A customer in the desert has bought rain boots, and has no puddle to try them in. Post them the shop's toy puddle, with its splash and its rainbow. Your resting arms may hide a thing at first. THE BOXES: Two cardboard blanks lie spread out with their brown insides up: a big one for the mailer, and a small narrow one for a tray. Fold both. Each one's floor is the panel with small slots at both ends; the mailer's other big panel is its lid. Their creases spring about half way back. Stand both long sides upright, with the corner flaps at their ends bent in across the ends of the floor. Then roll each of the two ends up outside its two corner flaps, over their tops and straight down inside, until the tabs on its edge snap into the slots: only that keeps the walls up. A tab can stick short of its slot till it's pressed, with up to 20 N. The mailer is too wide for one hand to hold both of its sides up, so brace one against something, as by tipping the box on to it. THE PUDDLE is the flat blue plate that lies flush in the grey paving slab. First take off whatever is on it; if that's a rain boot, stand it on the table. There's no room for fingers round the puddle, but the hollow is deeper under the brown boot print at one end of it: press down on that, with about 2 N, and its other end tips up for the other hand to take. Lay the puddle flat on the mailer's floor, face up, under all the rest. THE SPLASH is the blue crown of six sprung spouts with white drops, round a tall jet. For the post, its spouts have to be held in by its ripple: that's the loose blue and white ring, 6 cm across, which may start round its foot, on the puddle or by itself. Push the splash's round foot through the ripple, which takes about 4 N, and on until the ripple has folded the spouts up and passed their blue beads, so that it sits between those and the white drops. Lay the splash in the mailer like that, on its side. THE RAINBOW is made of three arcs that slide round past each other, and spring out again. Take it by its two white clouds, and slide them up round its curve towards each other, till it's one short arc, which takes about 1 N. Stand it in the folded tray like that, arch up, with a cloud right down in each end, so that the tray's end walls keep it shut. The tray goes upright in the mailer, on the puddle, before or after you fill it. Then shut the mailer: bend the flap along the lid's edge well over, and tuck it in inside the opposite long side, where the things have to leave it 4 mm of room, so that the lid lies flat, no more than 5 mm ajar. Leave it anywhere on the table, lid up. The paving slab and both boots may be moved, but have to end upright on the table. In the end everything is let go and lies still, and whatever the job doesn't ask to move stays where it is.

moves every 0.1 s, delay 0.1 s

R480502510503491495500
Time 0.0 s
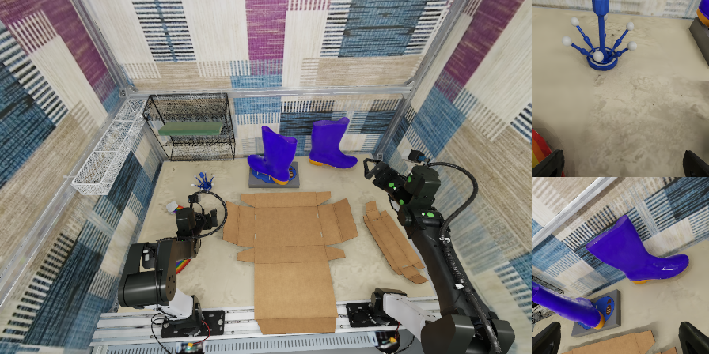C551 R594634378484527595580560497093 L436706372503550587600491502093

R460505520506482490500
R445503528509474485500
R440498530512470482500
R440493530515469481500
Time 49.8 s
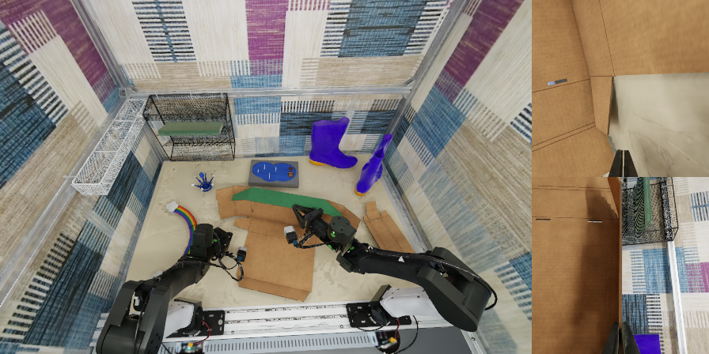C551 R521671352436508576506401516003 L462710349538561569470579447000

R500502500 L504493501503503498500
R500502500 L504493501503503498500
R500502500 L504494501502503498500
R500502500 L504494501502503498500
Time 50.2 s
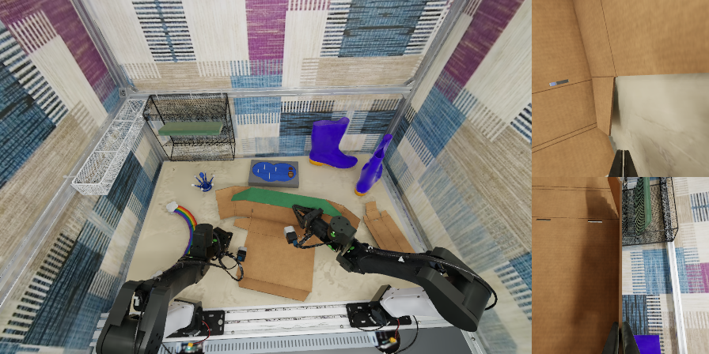C551 R521671352435508576506401516003 L462710349538561569470579447000

R500502500 L504493501502503499500
R500502500 L504493501502502499500
R500502500 L503493501502502499500
R500502500 L503493502502502499500
R500502500 L503493502502502499500
R500502500 L504493501502502499500
R500502500 L504497515501503498500
R501502500 L504501528499504498500
R501502500 L505503539499505497500
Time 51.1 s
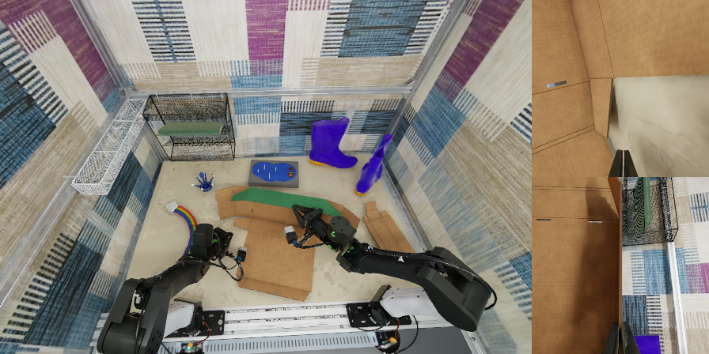C551 R521671352435508576506401516003 L462714350538565566469576443000

R501502500 L507498545502506497500
R501502500 L514489545506506496500
R501502500 L519487543506505497500
L526473529506504497500
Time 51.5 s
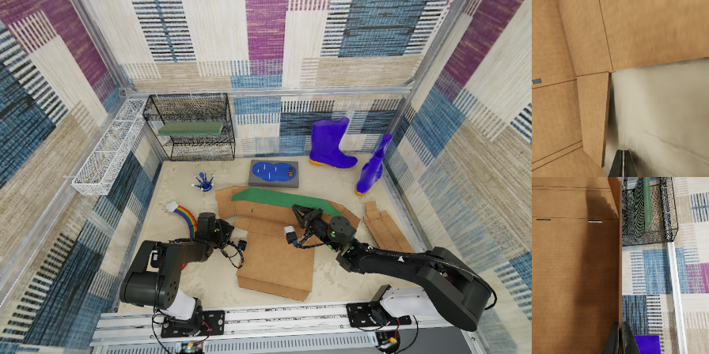C551 R521671352435508576506401516003 L462717362539567563469575441000

L531460518506504497500
L524462497505502497500
L513467483505500497500
L502474473503498496500
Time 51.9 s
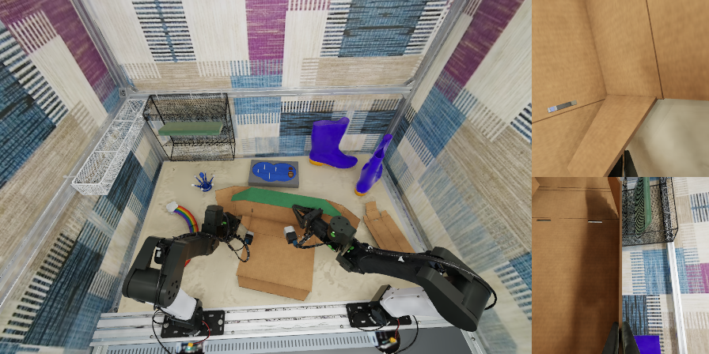C551 R521671352435508576506401516003 L470709364542563565467578446000

L497483465499498496500
L496475480495494490500
L497463495493491484500
L498458504492489479500
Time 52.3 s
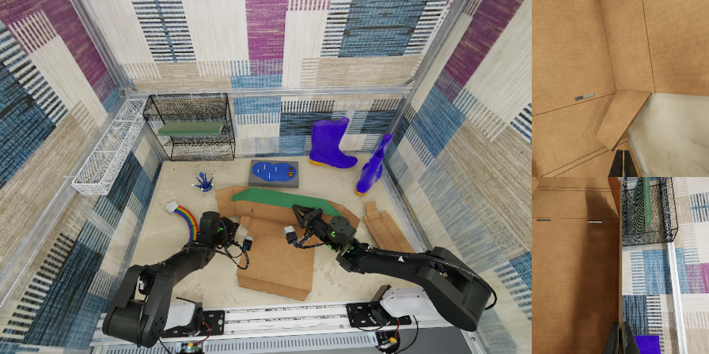C551 R521671352435508576506401516003 L468703356542561567475579444000

L500454507492488476500
L502453505492488475500
L503454503492488474500
L502453503492488474500
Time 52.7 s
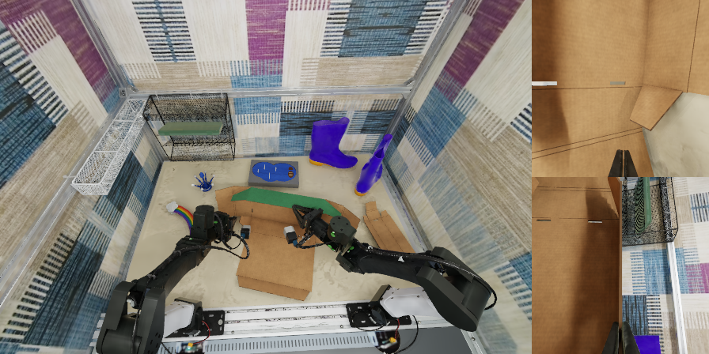C551 R521671352435508576506401516003 L467694358544557569496578438000

L501452503492488473500
L501451503492488473500
L502450503493488473500
L502450502493488473500
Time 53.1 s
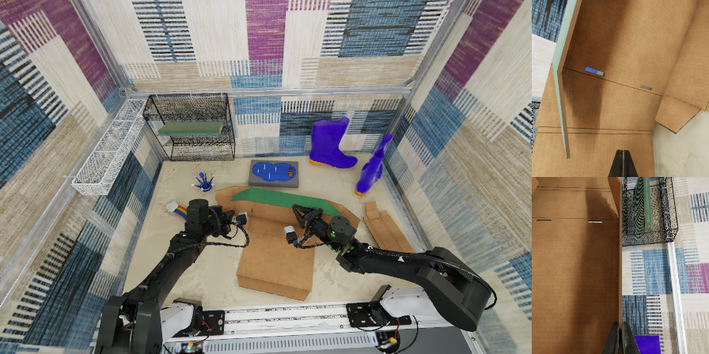C551 R521671352435508576506401516003 L467684359546552571523571433000

L501449502493488473500
L500452506494488474500
L501455509494488475500
L506468520497492481500
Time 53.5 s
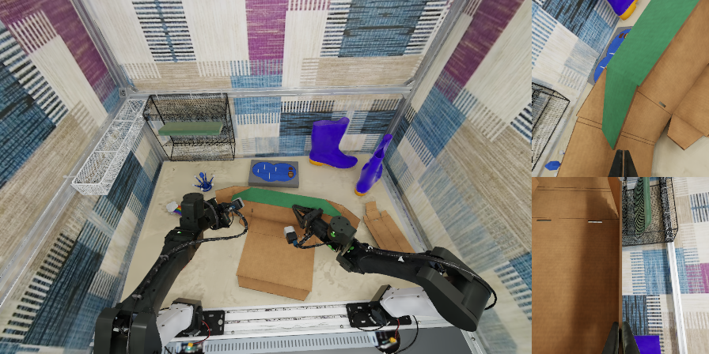C551 R521671352435508576506401516003 L467673361547546575550557434000

L510479530499496487500
L512498530500499493500
L512507524503500495500
L514508511506500496500
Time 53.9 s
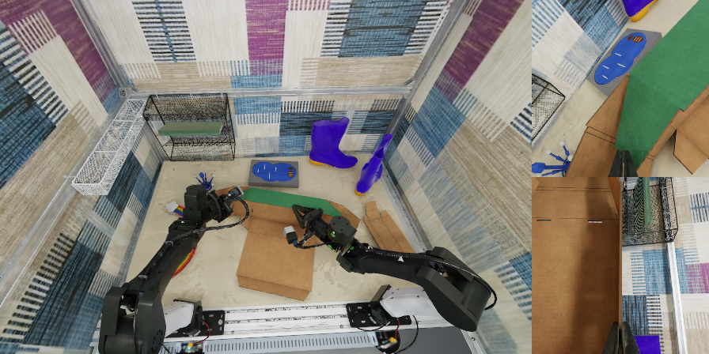C551 R521671352435508576506401516003 L468676368548548574557547433000

L516511502508500497500
L517507492506500497500
L518499488506500498500
L505487482506500498500
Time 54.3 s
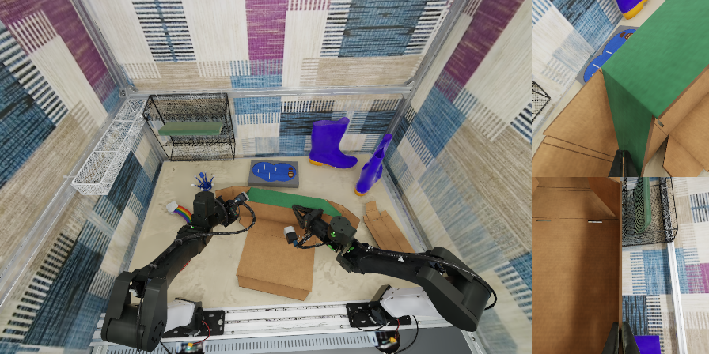C551 R521671352435508576506401516003 L474685366548547574557547433000

L493481474506499497500
L482477471506499497500
L478480471504500498500
L475492485497502492500
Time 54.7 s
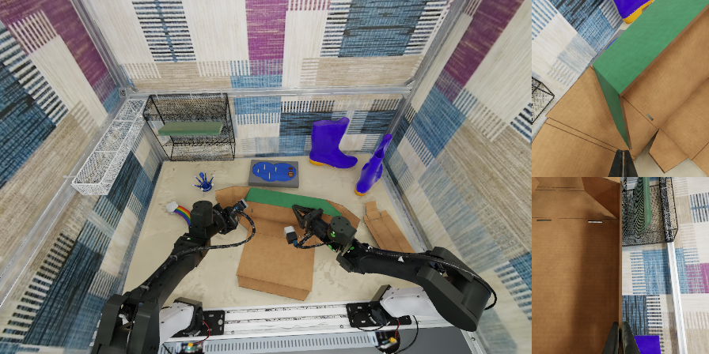C551 R521671352435508576506401516003 L471681360547543577559550436000

L475503496492504487500
L475509502488506482500
L480505502488508478500
L483496502489509476500
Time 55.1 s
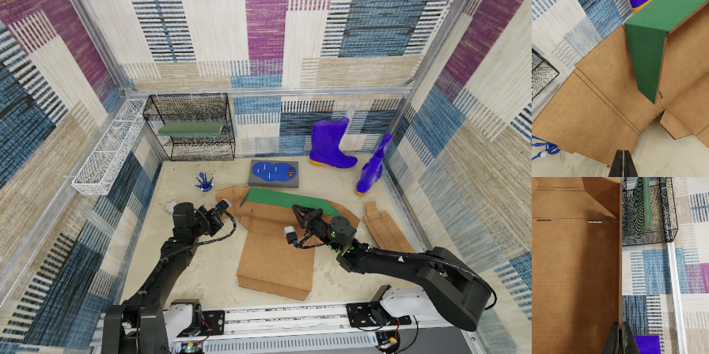C551 R521671352435508576506401516003 L458685359548545575567537435000

L484489504492509475500
L483486505493509475500
L482489503492508475500
L485490507492508476500
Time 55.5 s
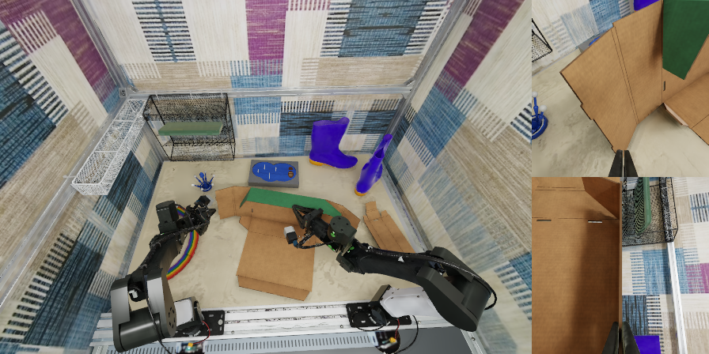C551 R521671352435508576506401516003 L449688361559542569572512432000

L488490512493508477500
L501489518496507483500
L510487520500506489500
L514485520503505494500
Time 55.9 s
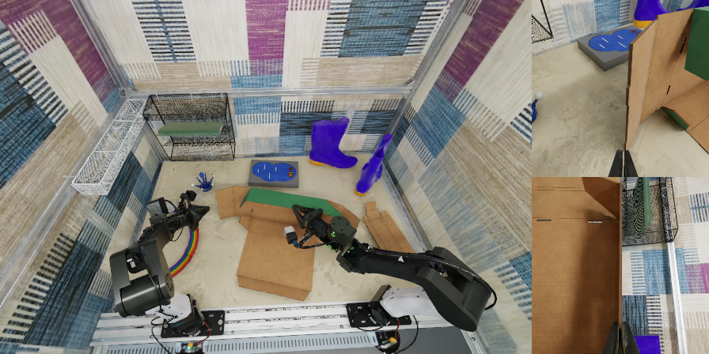C551 R521671352435508576506401516003 L444691366568537564571489431000

L513483519505504496500
L509484519505503498500
L506486517505502498500
L505488516505502499500
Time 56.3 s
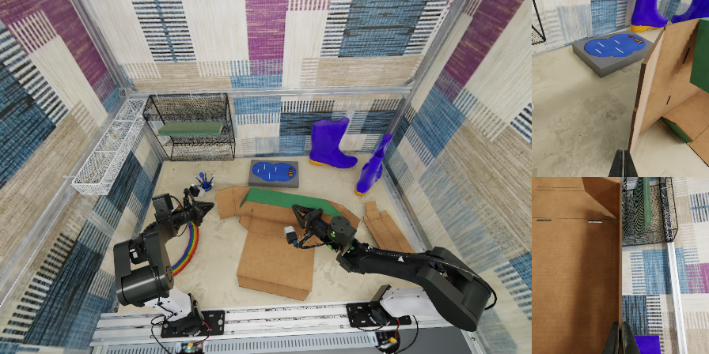C551 R521671352435508576506401516003 L447691370570535562569487429000

L504489515504502500500
L504489514504501500500
L503489515505501500500
L503490514504501500500
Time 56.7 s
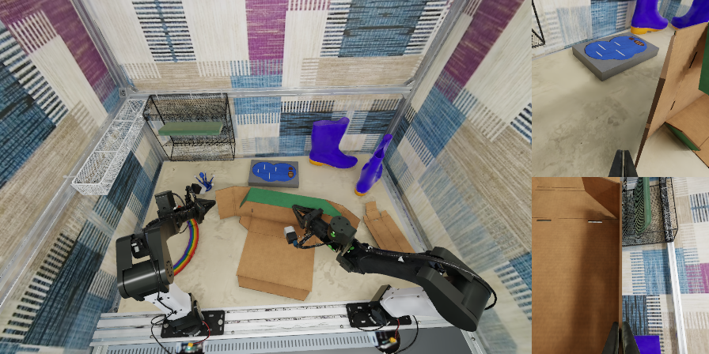C551 R521671352435508576506401516003 L448691372571534562569487429000

L502490512504501500500
L502488509504501501500
L502487507505502501500
L502487506505502500500
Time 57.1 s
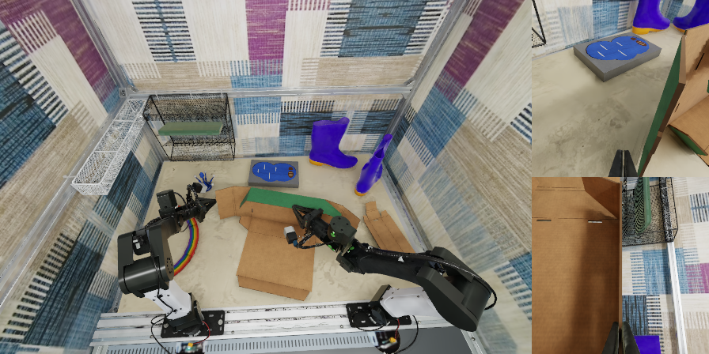C551 R521671352435508576506401516003 L449692374570534562569487429000

L502487506504502500500
L502487506504502500500
L502488506504502500500
L502488505504502500500
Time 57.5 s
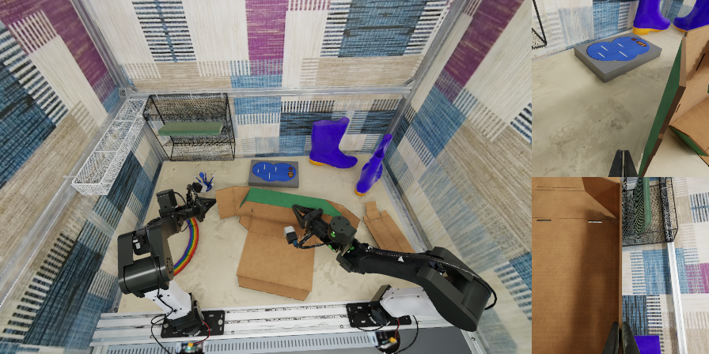C551 R521671352435508576506401516003 L448692374570534563569487429000

L502488505504502500500
L502488505504502500500
L502488505504502500500
L502488505504502500500
L502490504503502500500
L502493502
L502496500
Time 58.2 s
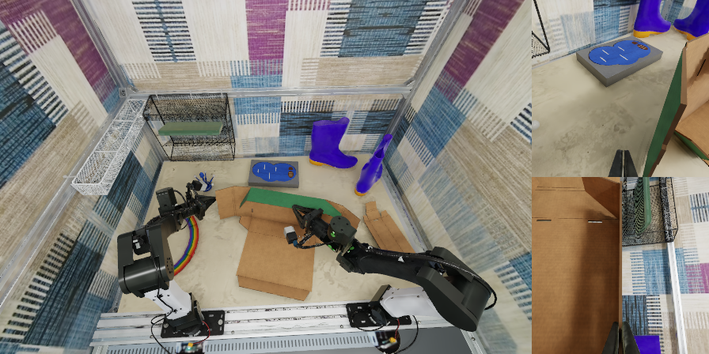C551 R521671352435508576506401516003 L448690376570533563569490428000

L502497499
L503498498
L502498498
L502498498
L502499498
L502499498
L502499498
L502499498
L502499498
L502499498
hold
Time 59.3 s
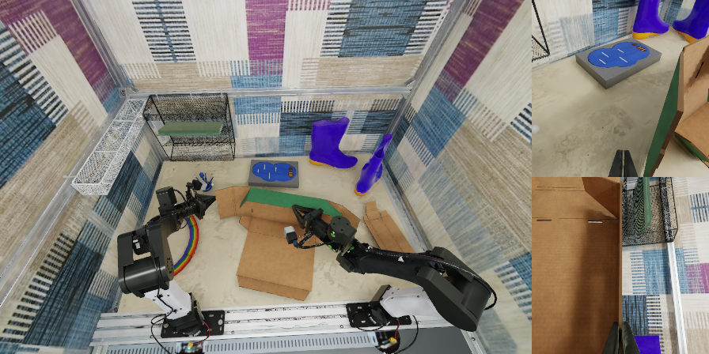C551 R521671352435508576506401516003 L449689376571532563568490428000

hold
hold
hold
L509495494500501500523
L518489489500503500523
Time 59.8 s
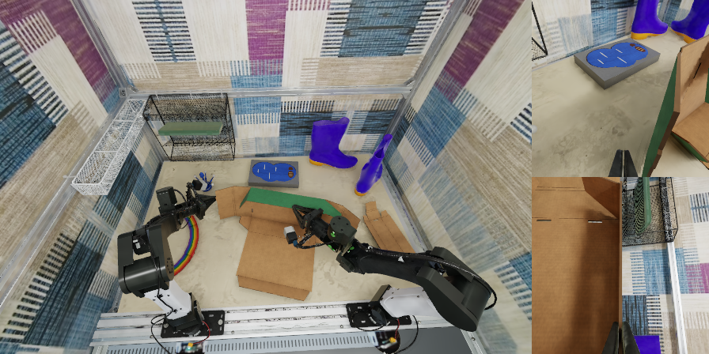C551 R521671352435508576506401516003 L449689376572532562568489427006

L525489484500504499539
L528492481500504499523
L528499479498504499532
L527501479499505499521
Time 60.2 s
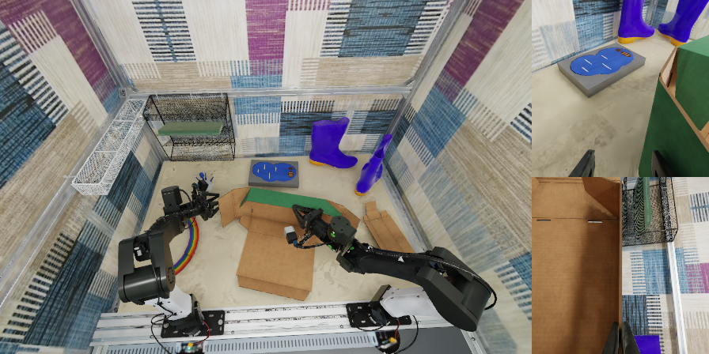C551 R521671352435508576506401516003 L457686372576531558563489423048

L526499481500505500522
L527498482501505500512
L530498485501504500507
L532499486500504499500
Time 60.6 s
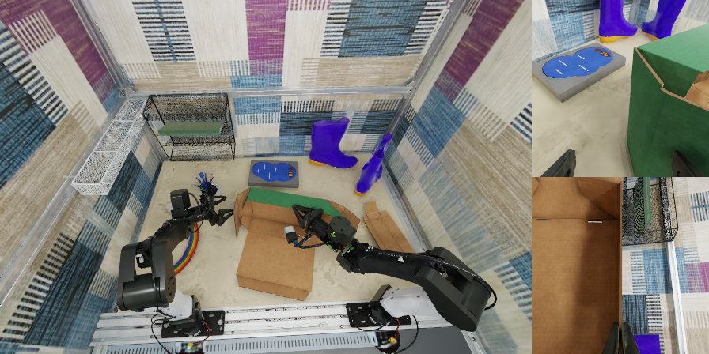C551 R521671352436508576506401516003 L468685365581531551556488418075

L531499488
L530499490
L528498495501491501491
L526497501502484502491
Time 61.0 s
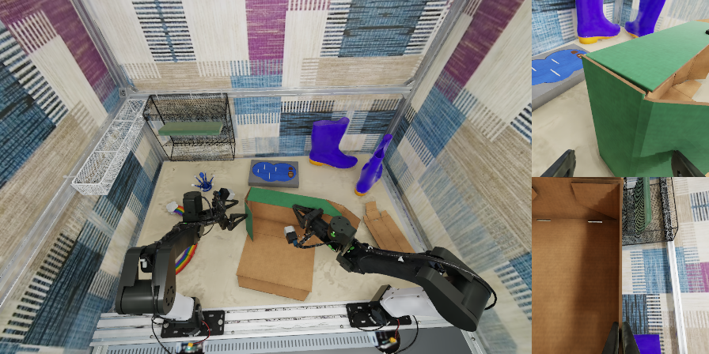C551 R521671352436508576506401516003 L478686361583531546552486416073

L518497510503476503484
L509496519503470503489
L500496525504467503489
R497500498 L499497524503467503494
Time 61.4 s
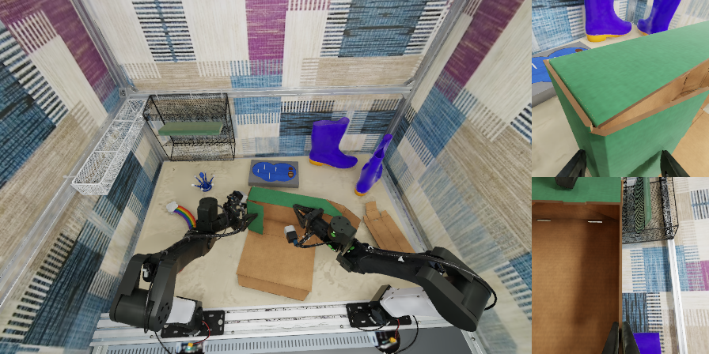C551 R522671353437508577507401516003 L487686361573535558565489425056

R495500496 L497498525503467503492
R494500495500496500498 L496499526503468502494
R491500493500494500498 L492499523503474501495
R488500491500492500498 L489500525503475501491
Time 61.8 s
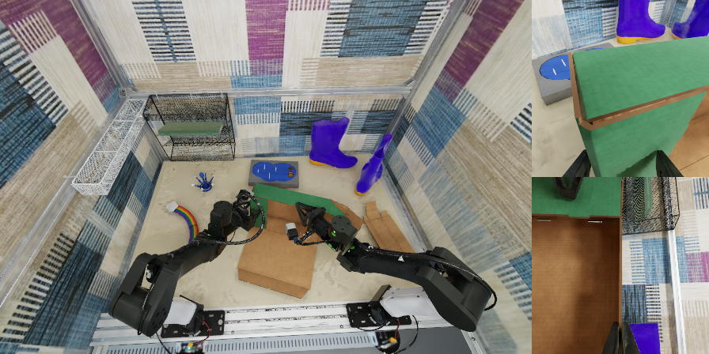C551 R524671355441508581507401515003 L490687365557536574581493442050

R486500489500491500498 L487500527502474502492
R485500488500491501498 L486499527502474502500
R485500488500491501498 L486497521503480502500
R486501489499491501498 L483498517503481501490
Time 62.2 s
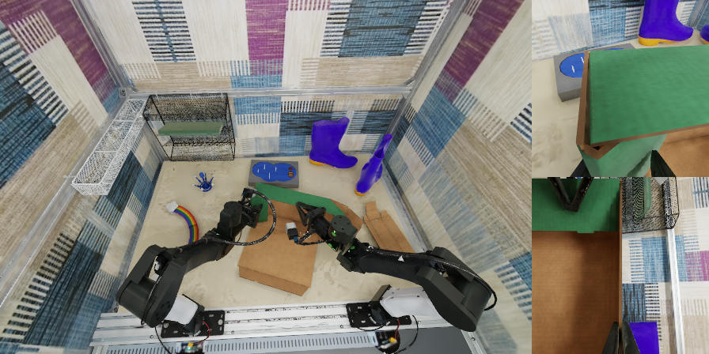C551 R524671355441508580507401514003 L491688369541538583590495457042

R488501491499492501498 L482499515503482501490
R489501492499493501498 L483500515503481501494
R490501492499493501498 L483501515503481501500
R490501492499493501498 L482501514503482501500
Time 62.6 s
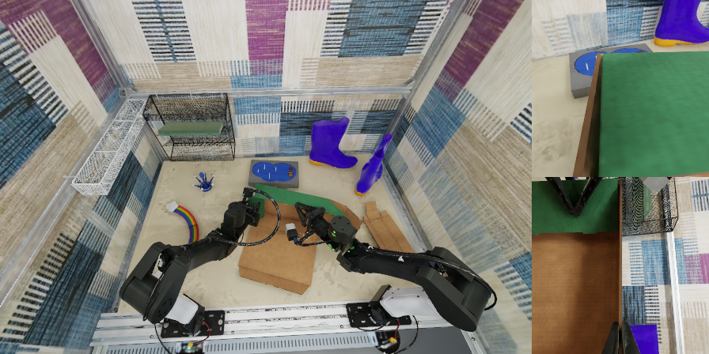C551 R524671354440507580507401514003 L490689371534538586594497465033

R490501492499493501498 L482499512503485501482
R490501492499493501498 L483498511503487501482
R490501492499493501498 L486498510503490500489
R490501492499494501498 L489497508502492500500
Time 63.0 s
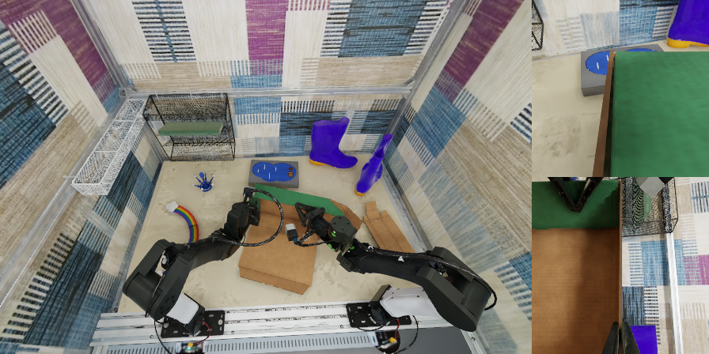C551 R524671354440507580506401514003 L489690372527538589596498472017

R491501492498494501498 L490497508502493500500
R491501493498494501498 L490498508502493500500
R491501493498494501518 L490497508502493500483
R491501493498494501518 L490497508502493500484
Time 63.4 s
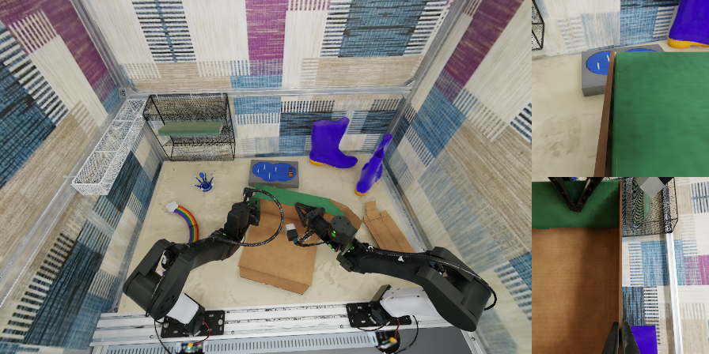C551 R523672354439508579505401514004 L488690372526538589596499473013

R493499495499496502514 L491497508502494499490
R499492500502500504500 L493497507502494498492
R500491501502501504500 L493496507502495498492
R500491502502501504500 L493496507502495498492
